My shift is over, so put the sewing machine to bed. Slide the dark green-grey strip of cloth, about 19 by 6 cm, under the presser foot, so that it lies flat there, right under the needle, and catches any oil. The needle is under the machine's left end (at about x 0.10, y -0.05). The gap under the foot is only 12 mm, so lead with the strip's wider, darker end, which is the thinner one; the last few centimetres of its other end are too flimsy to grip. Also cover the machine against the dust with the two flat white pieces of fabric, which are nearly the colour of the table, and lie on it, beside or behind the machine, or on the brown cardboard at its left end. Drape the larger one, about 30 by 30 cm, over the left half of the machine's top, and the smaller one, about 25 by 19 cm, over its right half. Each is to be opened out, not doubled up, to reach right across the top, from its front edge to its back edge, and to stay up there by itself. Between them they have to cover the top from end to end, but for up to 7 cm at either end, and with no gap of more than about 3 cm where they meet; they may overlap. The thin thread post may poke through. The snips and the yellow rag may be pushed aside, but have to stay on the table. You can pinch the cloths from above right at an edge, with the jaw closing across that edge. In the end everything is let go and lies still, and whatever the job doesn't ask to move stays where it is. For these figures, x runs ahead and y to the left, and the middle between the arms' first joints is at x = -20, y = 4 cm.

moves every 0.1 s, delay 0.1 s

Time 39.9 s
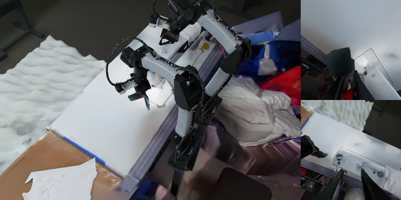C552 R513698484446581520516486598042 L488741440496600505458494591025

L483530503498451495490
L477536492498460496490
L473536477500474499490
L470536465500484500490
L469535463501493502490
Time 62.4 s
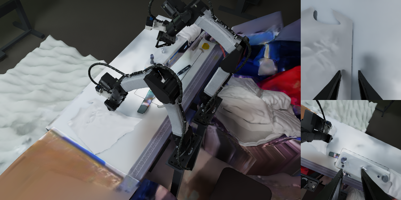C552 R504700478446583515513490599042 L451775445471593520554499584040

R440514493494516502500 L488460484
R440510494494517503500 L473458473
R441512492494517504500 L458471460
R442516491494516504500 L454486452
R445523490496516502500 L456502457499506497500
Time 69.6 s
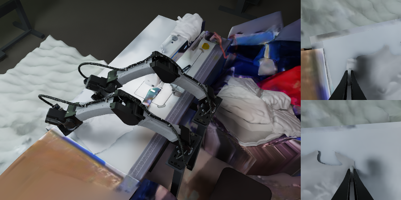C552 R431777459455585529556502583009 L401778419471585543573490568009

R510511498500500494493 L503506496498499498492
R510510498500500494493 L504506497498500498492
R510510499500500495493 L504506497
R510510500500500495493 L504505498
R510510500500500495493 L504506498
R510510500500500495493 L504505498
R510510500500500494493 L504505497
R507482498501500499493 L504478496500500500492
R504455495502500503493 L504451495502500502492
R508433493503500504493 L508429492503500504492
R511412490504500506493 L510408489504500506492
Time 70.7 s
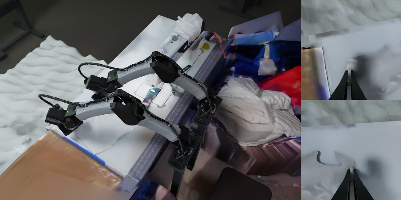C552 R433776459459587529556499583009 L404777419475587542572488568009

R513393487504500511493 L512390484505500511492
R511377486505501518493 L511377483507500518492
R517372485505502523493 L520375480507501521492
R526379484504503523493 L531382480507501521492
R536392485504504522493 L539395479507502520492
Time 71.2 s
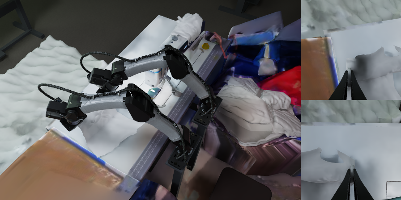C552 R446751449458587527551498586009 L416750410473587541570489571009

R538400485504504521493 L542403479508502519492
R541409485503505521493 L543412480507503519492
R542413486502506522493 L544417482506504520492
R543421488501507522493 L545426485505504520492
R542427491500508522493 L544432487505505520492
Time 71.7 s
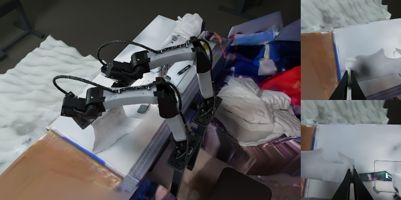C552 R465732439451583527549500587009 L435730399466584542569492572009

R542433491499508522493 L543438488504505520492
R542437491498508522493 L543441489503506520492
R543440493498508521493 L544445491503506520492
R543442496497508521493 L545446493503506520492
R538446501497507521493 L541451497503505519492
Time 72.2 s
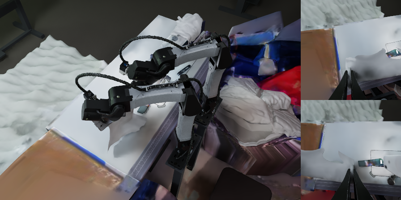C552 R484721431446580526549505587009 L454720391461582542569496572009

R534450505497507520493 L537454501503504518492
R530453507497506519493 L533458505503504518492
R529455508497506518493 L532460505502504517492
R530456508497505518493 L532460505502503517492
R530456508497505519493 L533460506502503517492
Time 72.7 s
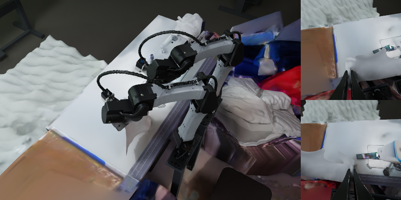C552 R497716429442578525548507588009 L468715388458580542569498573009

R530456509496505519493 L534462506502503517492
R531458510496505518493 L534463507502503517492
R520462511496506517493 L522467509502504516492
R510466512496506516493 L511471510502505516492
R501470512496507515493 L502474511501505515492
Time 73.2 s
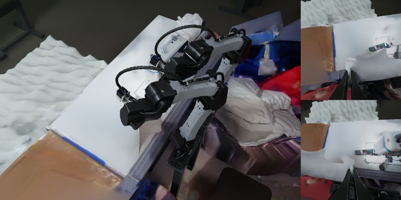C552 R509711428439576523546510588009 L481710387455578542567499574009

R498471510496506515493 L498475509501504515492
R497470509496506516493 L496475508501504516492
R496469508496506516493 L496474508501504516492
R496471507496505515493 L496476507500503515492
R496477504497503512493 L495481505500502512492
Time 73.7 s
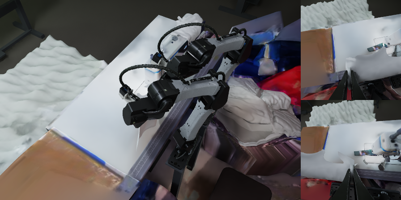C552 R509709430436573525548512587009 L482708388452576544569501573009

R496483501497502508493 L494486502500501508492
R496490499498501505493 L495492500500501504492
R497495498 L497497499
R499499499 L498501499
L499503499
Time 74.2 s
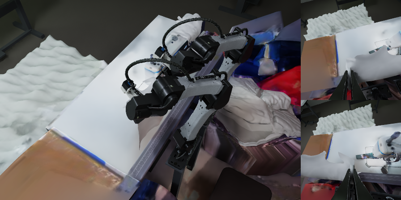C552 R508704431430567525549519585009 L480703390446571545570508571009

L500503499
L501502499
L501502500
L501502500
L501502500
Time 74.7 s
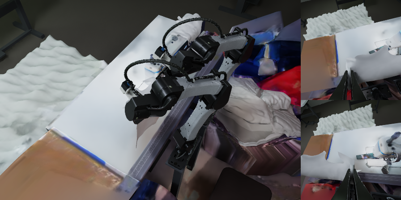C552 R508704431430567525549519585009 L480703389446571545570508571009

hold
hold
hold
hold
hold
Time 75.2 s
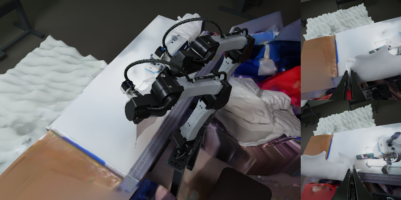C552 R508704431430567525549519585009 L480703389446571545570508571009

hold
hold
hold
hold
hold
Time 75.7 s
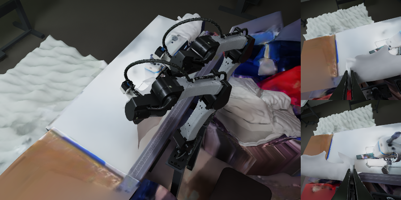C552 R508704431430567525549519585009 L480703389446571545570508571009

hold
hold
hold
hold
hold
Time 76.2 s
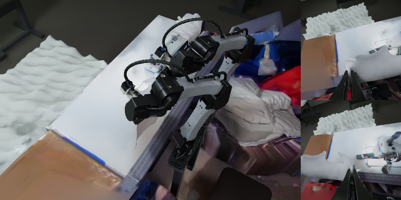C552 R508704431430567525549519585009 L480704389446571545570507571009

hold
hold
hold
hold
hold
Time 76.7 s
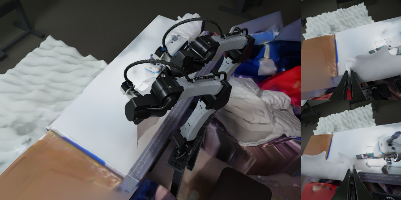C552 R508704431430567525549519585009 L480704389447572545570507571009

hold
hold
hold
hold
hold
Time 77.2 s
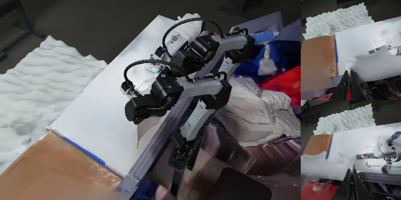C552 R508704431430567525549519585009 L480704389447572545570507571009

hold
hold
hold
hold
hold
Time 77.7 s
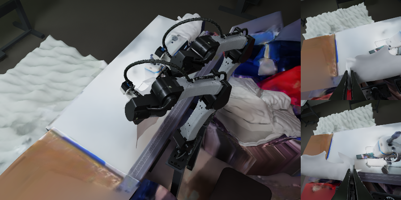C552 R508704431430567525549519585009 L480704389447572545570507571009

hold
hold
hold
hold
hold
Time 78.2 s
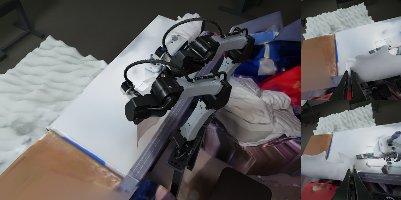C552 R508704431430567525549519585009 L480704389447572545570507571009

hold
hold
hold
hold
hold
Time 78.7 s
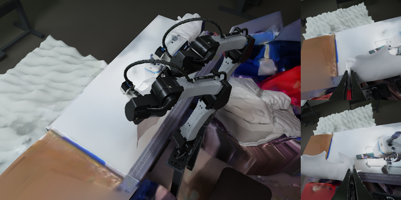C552 R508704431430567525549519585009 L480704389447572545570507571009

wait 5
R513498521503501498493 L512497522501501499492
R526495543505502496493 L525495544503502497492
R538494561507503495493 L535492561504503496492
R543496565508503493493 L538490563505500495492
R542500560509500491493 L534492559505496492492
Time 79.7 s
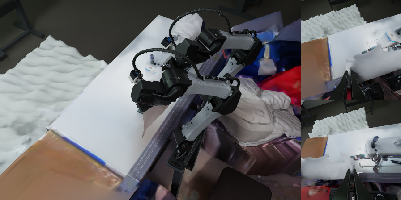C552 R519700449433566533556516581009 L492701408453571553578505562009

R538503556509498488493 L528495556505493490492
R535502553508495488493 L523494554505489491492
R530501549508491488493 L517494552505485492492
R524496547508486492493 L512491551505481494492
R518489546509482496493 L507488552505479496492
